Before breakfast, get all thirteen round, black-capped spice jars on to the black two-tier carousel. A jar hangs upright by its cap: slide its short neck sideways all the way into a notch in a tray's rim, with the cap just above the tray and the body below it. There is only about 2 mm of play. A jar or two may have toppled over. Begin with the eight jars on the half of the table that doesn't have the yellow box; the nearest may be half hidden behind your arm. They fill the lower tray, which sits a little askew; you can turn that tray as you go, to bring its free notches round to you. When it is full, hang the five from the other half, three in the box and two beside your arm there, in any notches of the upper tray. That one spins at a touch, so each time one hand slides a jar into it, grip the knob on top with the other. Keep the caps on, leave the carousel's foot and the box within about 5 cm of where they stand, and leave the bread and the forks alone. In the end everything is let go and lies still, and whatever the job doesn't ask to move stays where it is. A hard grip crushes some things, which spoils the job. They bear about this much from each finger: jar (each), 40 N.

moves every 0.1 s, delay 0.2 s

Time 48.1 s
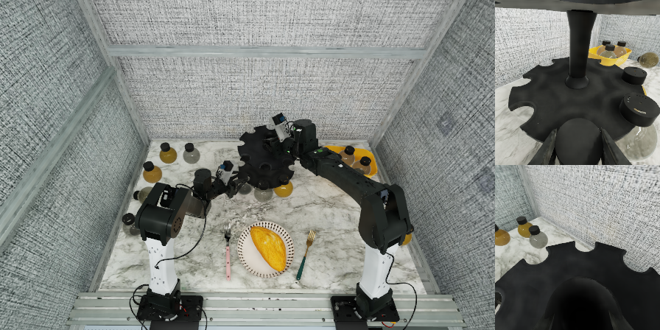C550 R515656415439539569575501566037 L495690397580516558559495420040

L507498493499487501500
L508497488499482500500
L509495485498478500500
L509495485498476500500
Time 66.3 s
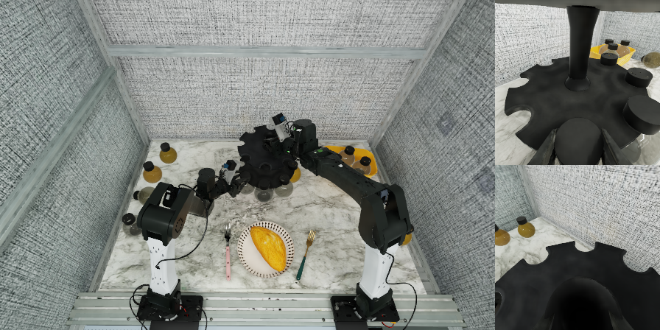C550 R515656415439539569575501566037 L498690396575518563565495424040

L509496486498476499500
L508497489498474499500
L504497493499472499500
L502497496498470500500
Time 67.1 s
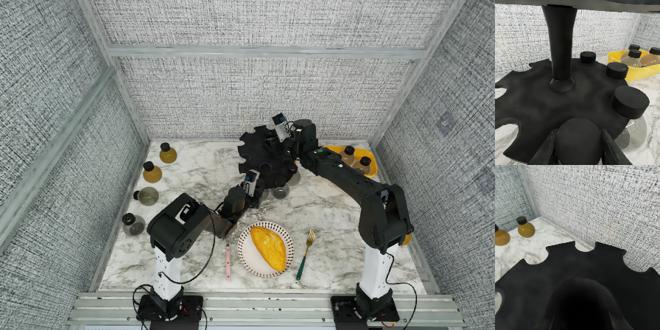C550 R515656415439539569575501566037 L511689387548519585587494452040

L495498503498479501500
L496499501499485501500
L496500502499487500500
L496500503500486500500
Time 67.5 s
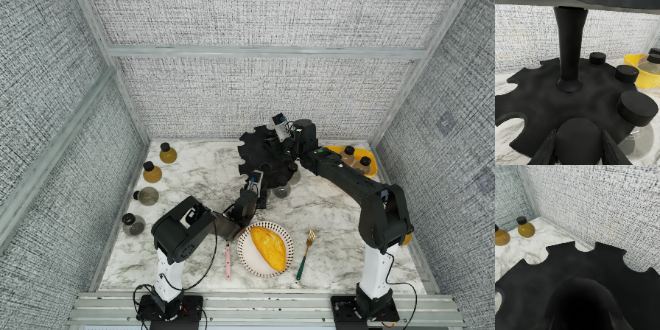C550 R515656415439539569575501566037 L512689387533521592594494467040

L498500504500486500500
L501500502500486500500
L500500501500488500500
L496500502500490500500
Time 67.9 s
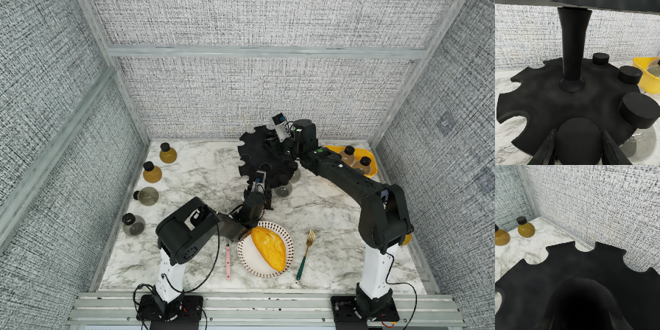C550 R515656415439539569575501566037 L514689388525521595597494476040

L494500502500493500500
L493500503500495501500
L494500502500496501500
L495500502500497501500
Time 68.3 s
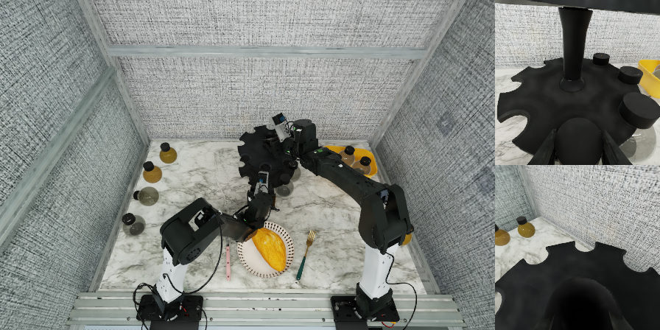C550 R515656415439539569575501566037 L514689387519521596598494481040

L495500502500497501500
L496500502
L497500501
L498500501
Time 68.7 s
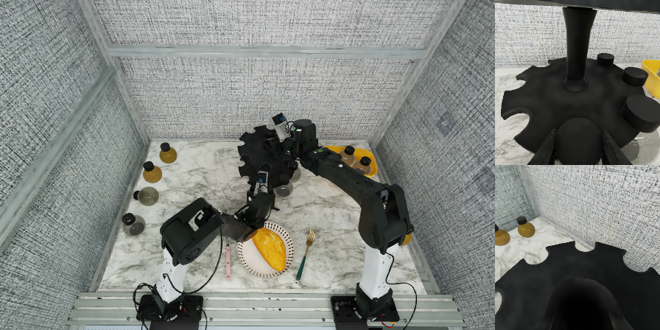C550 R515656415439539569575501566037 L513689388517522596598495484040

hold
hold
hold
L500499500500500499528
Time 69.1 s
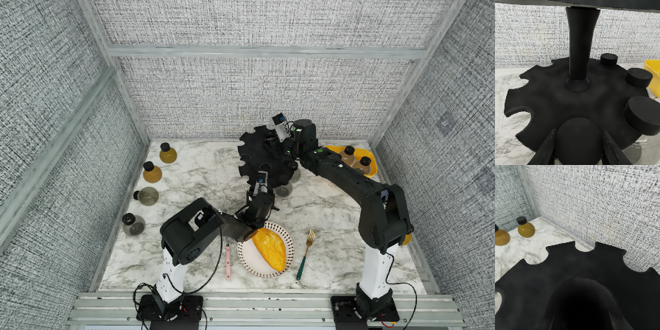C550 R515656415439539569575501566037 L513689388516522596599495484040

L500499500500500499528
L499498493500500500518
L497498485
L491496472500499500500
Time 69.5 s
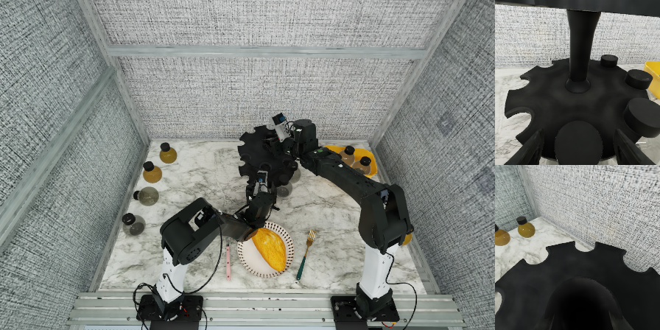C550 R515656415439539569575501566037 L513688388516521596599494485067

L485493460500498500500
L487490468
L480487472501497498500
L472490472501496499500
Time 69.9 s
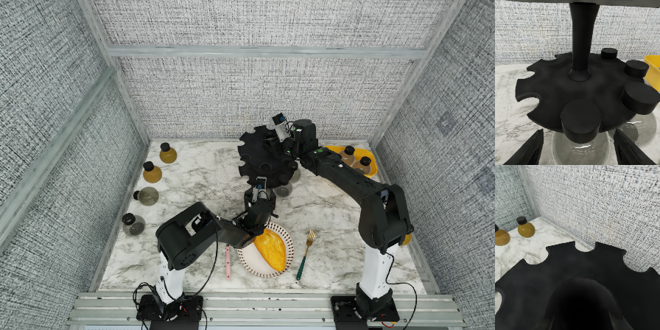C550 R515656415439539569575501566037 L511687379515521597599495486068

L465494467500496501500
L463493468500496500500
L460493473500496500500
L456497475499495501500
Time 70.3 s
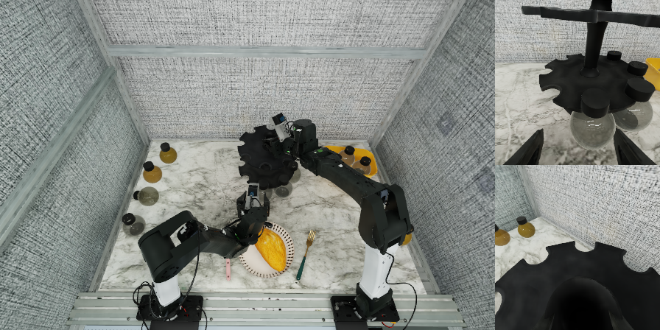C550 R515656415439539569575501566037 L502685371512520597599495489068

L468501482499497502500
L467503484498497503500
L463506485498497503500
L453506483498496504500
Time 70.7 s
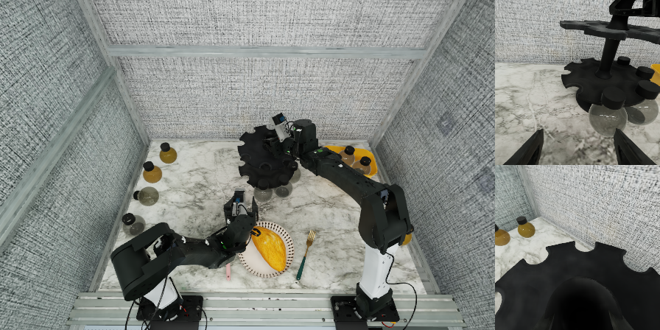C550 R515656415439539569575501566037 L491682365508519598600493493068

L463505488498496503500
L465505489498497504500
L463508488497497505500
L453510485497497505500
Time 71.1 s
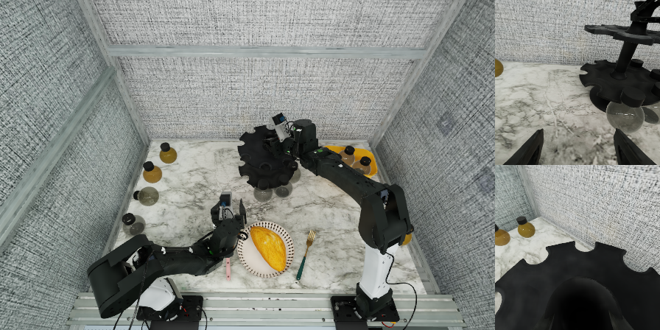C550 R515656415439539569575501566037 L482680362504517598600491497068

L466509488497499505500
L469510489496500506500
L468513488495500507500
L458514486495499507500
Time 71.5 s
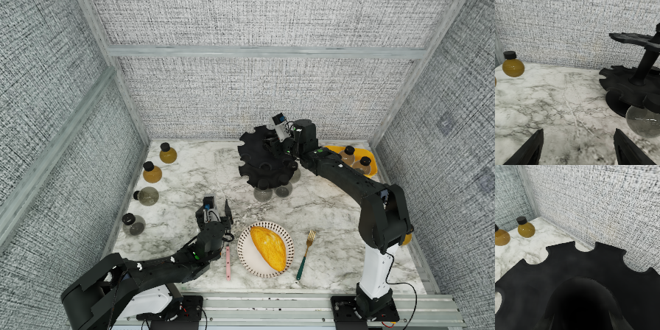C550 R515656415439539569575501566037 L468678360497516599599490504068

L470514488495501507500
L473516488494501507500
L472519487493502508500
L462521485492500508500
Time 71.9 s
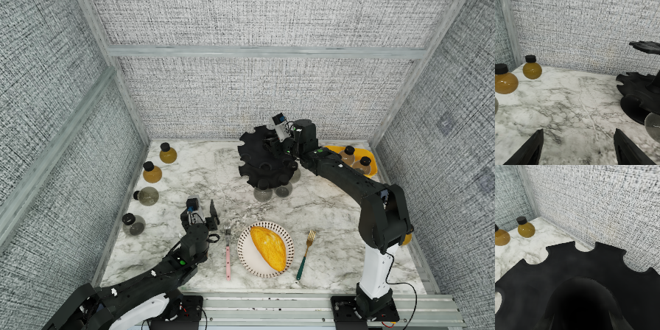C550 R515656415439539569575501566037 L457675357492513599599489509068

L473518488493502507500
L477520488492503508500
L476527488490504509500
L467525486491502508500
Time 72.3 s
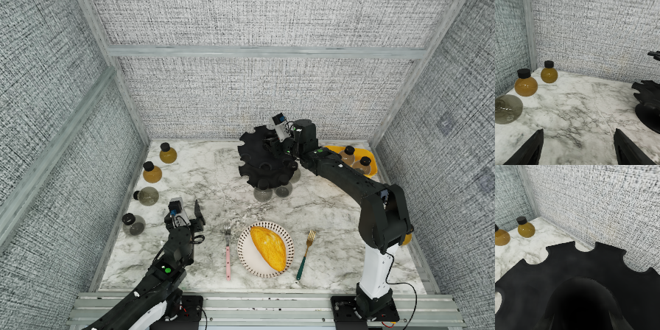C550 R515656415439539569575501566037 L445673355486512598598490515068

L479522489492504506500
L485524491490506506500
L484528491489508506500
L472522488492505505500
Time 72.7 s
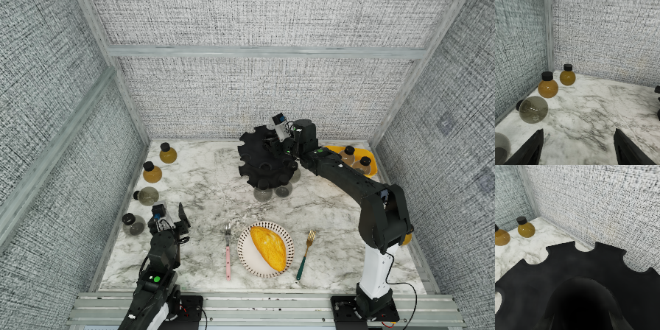C550 R515656415439539569575501566037 L431674351479512597597494522068

L485521492493506503500
L493524494492510502500
L493523495492512502500
L475520491494507502500
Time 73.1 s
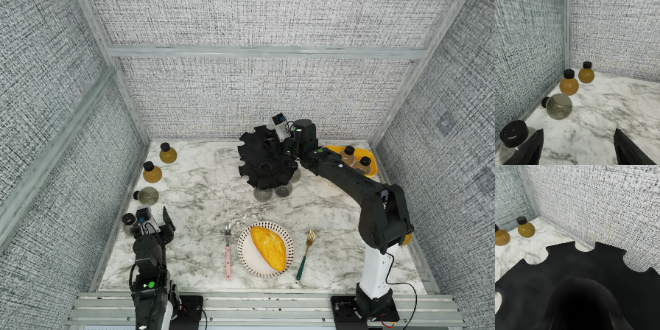C550 R515656415439539569575501566037 L421675348474514595596497527068

L488517495495509502500
L495515499497513501500
L493510501500513503500
L477508496501508503500
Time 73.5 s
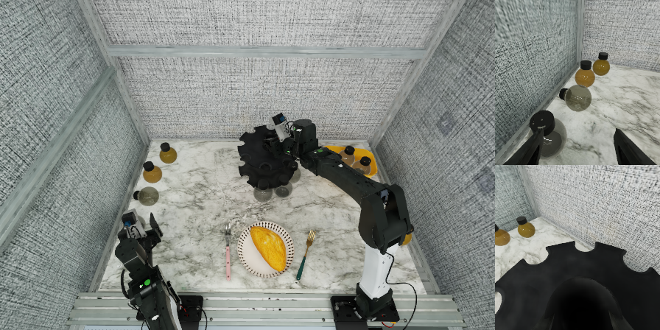C550 R515656415439539569575501566037 L409679345469520593595498532068

L487506499501509504500
L492501502503511506500
L493496505505511508500
L487498503504508507500
